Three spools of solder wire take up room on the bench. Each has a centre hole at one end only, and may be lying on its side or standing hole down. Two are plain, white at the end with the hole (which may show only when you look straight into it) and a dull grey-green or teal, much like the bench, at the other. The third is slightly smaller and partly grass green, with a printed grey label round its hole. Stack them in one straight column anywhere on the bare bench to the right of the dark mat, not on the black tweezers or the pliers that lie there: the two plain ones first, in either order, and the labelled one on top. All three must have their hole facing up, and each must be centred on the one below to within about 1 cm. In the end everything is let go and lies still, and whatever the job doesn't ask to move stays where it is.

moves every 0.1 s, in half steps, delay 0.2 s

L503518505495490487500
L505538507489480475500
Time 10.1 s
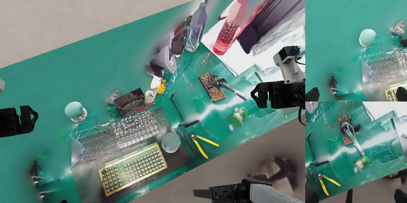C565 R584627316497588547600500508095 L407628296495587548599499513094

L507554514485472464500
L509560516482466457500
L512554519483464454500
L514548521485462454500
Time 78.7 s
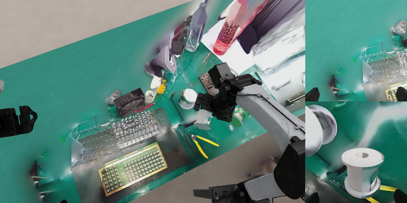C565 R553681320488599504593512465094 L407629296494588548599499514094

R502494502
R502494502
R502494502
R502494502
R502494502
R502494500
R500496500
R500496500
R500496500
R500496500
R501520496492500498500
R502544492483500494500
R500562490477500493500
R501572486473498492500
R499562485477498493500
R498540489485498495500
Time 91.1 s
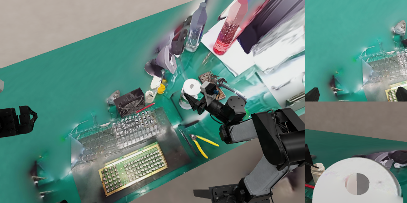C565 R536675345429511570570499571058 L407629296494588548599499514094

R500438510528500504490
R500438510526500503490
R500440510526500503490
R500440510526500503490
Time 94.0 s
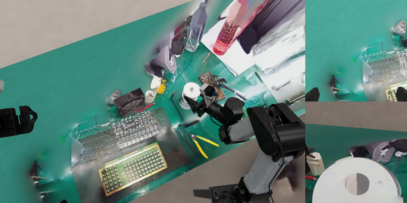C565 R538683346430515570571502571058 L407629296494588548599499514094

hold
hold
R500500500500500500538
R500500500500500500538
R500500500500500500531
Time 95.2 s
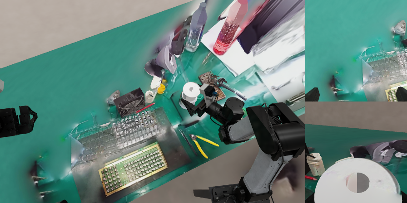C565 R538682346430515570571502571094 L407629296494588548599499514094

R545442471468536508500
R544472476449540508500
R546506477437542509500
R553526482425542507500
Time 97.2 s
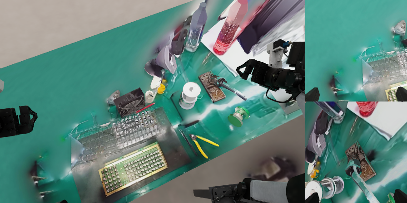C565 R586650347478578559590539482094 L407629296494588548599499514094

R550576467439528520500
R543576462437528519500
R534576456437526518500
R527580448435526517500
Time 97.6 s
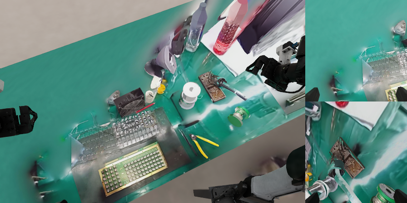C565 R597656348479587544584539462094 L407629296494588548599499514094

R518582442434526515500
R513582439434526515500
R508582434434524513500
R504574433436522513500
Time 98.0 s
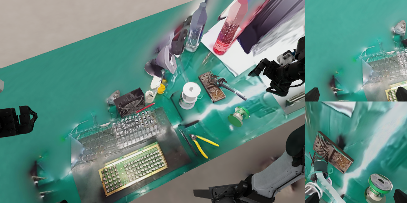C565 R602667345477595522575532442094 L407629296494588548599499514094

R502560441445518511500
R497550446453512509500
R493540447460510508500
R492536451464508507500
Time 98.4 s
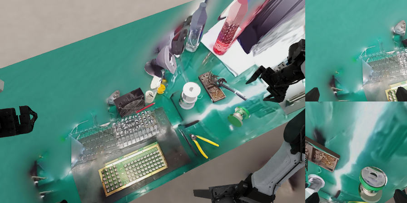C565 R603676341473596504569522431094 L407629296494588548599499514094

R491536455466506507500
R491536455466504507500
R491536457466504505500
R491534457468504506500
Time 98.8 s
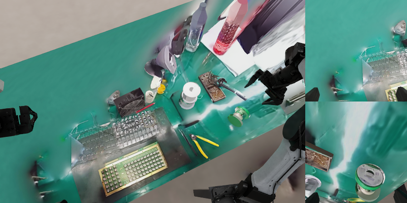C565 R603678338472596498567518428094 L407629296494588548599499514094

R489530457468504506500
R488528459470502506500
R488524461472502506500
R489522463474502505500
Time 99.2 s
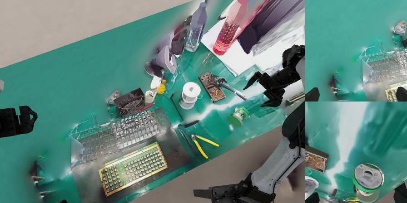C565 R602681337471595494566516426094 L407629296494588548599499514094

R489518463476502505500
R489516463476502505500
R489516463476502505500
R489516465476500505500
R489516465476500505500
R489516465476500505500
R491516465476500505500
R491516465477500503500
R492514470479502504500
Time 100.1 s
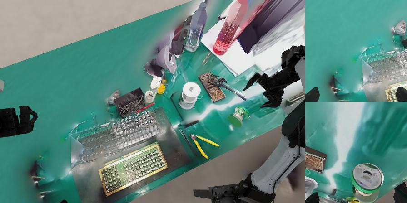C565 R602682337470595492566514426094 L407629296494588548599499514094

R493508474483502503500
R493506474485502503500
R493506474485500503500
R493506474485500503500
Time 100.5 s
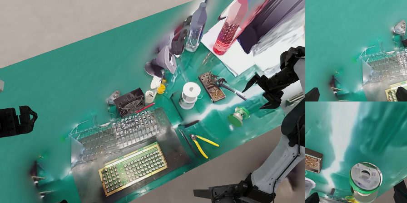C565 R602683336470595489565513425094 L407629296494588548599499514094

R493506476485500503500
R493506476485500503500
R493506476485500503500
R493506476485500503500
R493506474485500503500
R494506478487500503500
R495504485489502502500
R496504489491500502500
R496502489494500501500
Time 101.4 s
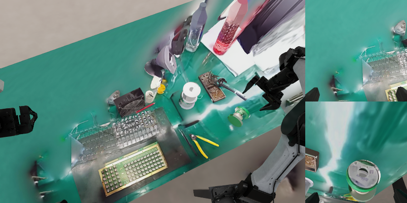C565 R602683334469594486565510425094 L407629296494588548599499514094

R498502491
R498502491
R498502491
R493522482487500503500
R488544471478500508500
R481558465473500511500
R478562461471498510500
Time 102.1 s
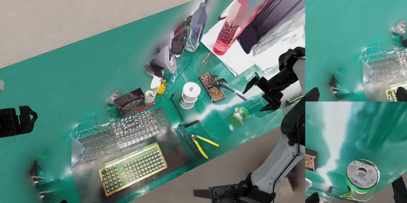C565 R601684333469594484565509425094 L407629296494588548599499514094

R475550464474498509500
R481530474482498507500
R480524477485498505500
R483522476485498505500
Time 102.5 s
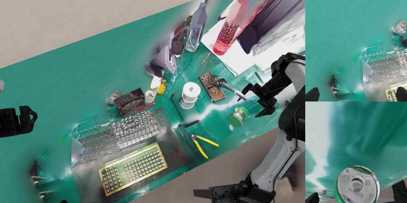C565 R600692330465590474565504424094 L407629296494588548599499514094

R481526476485498505500
R481526476483496505500
R481524476485498505500
R482522478485498505500
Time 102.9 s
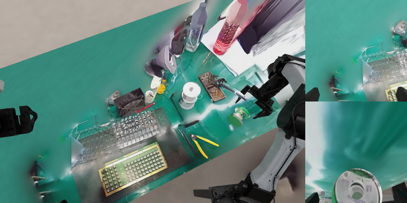C565 R598695328464588470566502425094 L407629296494588548599499514094

R485522476485498505500
R486518479487498503500
R486514481489498504500
R487508483491498502500
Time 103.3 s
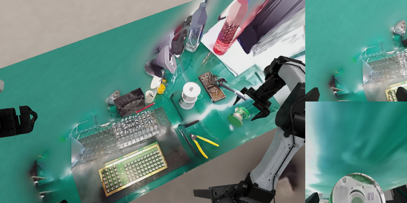C565 R597697327463587467567500425094 L407629296494588548599499514094

R489506483491498502500
R489506483491500502500
R491506484491500502500
R491506484491500502500
R491506484491500502500
R491506484491500502500
R491506484491500502500
R491506486491500502500
R492504488493498503500
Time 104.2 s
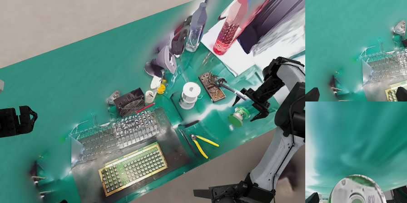C565 R597698327463586466567499426094 L407629296494588548599499514094

R496500491
R495498493
R497498493
R497496493
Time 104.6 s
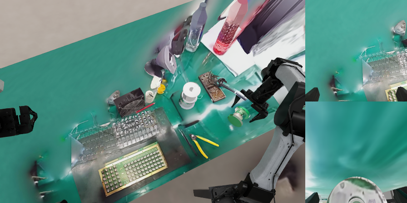C565 R596699326462585464567498426094 L407629296494588548599499514094

R497496493
R497496493
R497496493
R497496493
R497496493
R497496493
R497498493
R499498496
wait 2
R498500498500500500460
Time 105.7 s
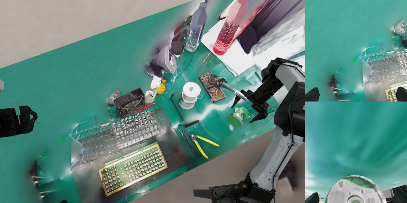C565 R596699325462585463567497426094 L407629296494588548599499514094

R498500500500500500460
R498500500500500500460
R500500498500500500460
R500500498500500500460
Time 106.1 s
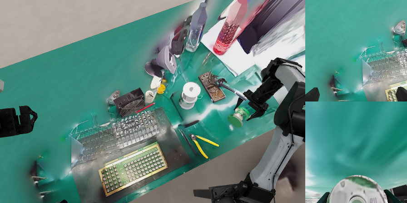C565 R596699325462585463567498426066 L407629296494588548599499514094

R500500498500500500460
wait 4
R510470500506502501490
R520440502514504503490
R538416506528496502490
R556394508543490499490
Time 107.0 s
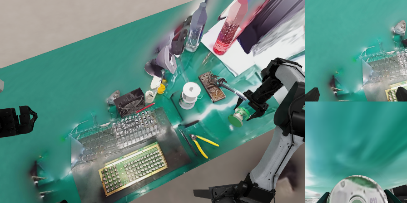C565 R596699325462585463567498426066 L407629296494588548599499514094

R560378504554482497490
R555376499558474498490
R540388494556468497490
R532400492554464497490
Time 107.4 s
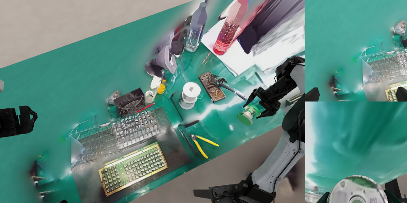C565 R604690325464590476570509429066 L407629296494588548599499514094

R518402492554464495490
R509400496558464494490
R492396500563464493490
R480394506565466493490
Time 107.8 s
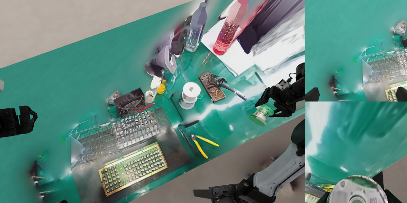C565 R609679322468594489580520444066 L407629296494588548599499514094

R463396511568468496490
R454398513568468496490
R441400516570470498490
R434402521572468499490
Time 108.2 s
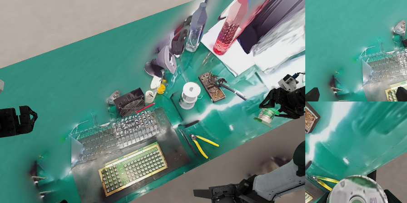C565 R606669318472596505589528463066 L407629296494588548599499514094

R426404530574468499490
R421406537574464499490
R419406546574464499490
R417406554576462499490
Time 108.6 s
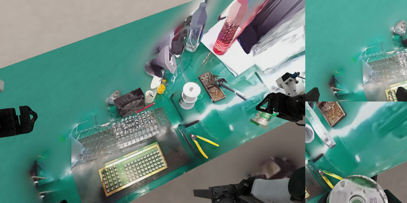C565 R597661314471593522593533482066 L407629296494588548599499514094

R418404562576462499490
R416402568573462501490
R435408566565470501490
R435406568565470503490
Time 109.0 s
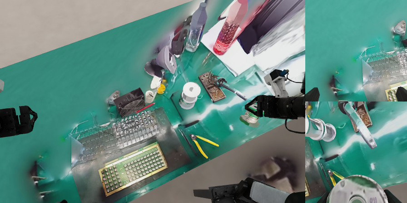C565 R585655316467588535594533505066 L407629296494588548599499514094

R430404569564470505490
R431402567562470505490
R422396572566468508490
R417392573570466508490
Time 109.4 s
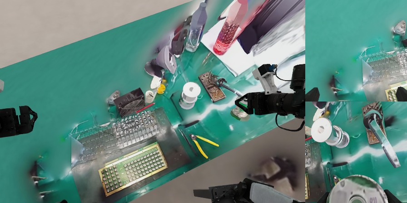C565 R576652320462583541593531522066 L407629296494588548599499514094

R426394568567470510490
R422392572571468511490
R419390575575464512490
R431394567569470510490
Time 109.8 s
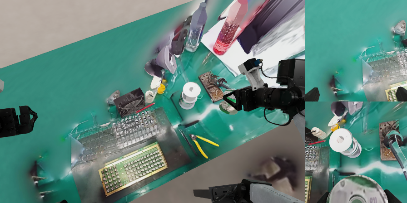C565 R566650325456578545588528538066 L407629296494588548599499514094

R426394572573466513490
R424398580577462512490
R415408586581456511490
R409412591586452510490
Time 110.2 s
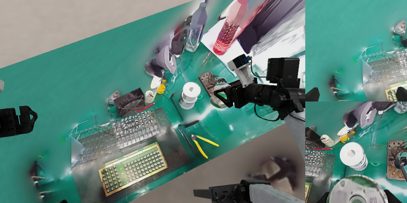C565 R557648331449570550582522554066 L407629296494588548599499514094

R413416584586454510490
R421410575585458512490
R431404567581464513490
R443394558575470514490
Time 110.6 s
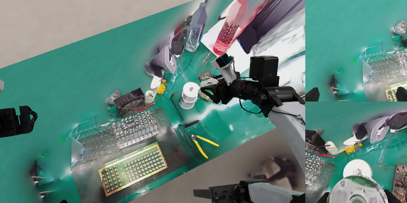C565 R546654339440563550570512570066 L407629296494588548599499514094

R453396551567474514490
R458400544560478515490
R461406539554480513490
R464410533550480515490
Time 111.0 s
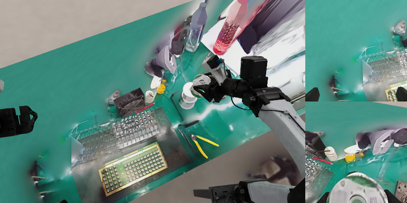C565 R542655342436557551565504576066 L407629296494588548599499514094

R466410534548480514490
R466408534548482514490
R466410534548482514490
R467408530548482514490
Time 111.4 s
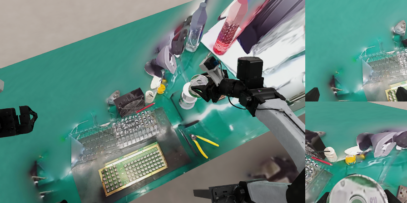C565 R541658343435557550563504578066 L407629296494588548599499514094

R469402530548484514490
R471398531548484516490
R471396531548486516490
R473396529546486516490
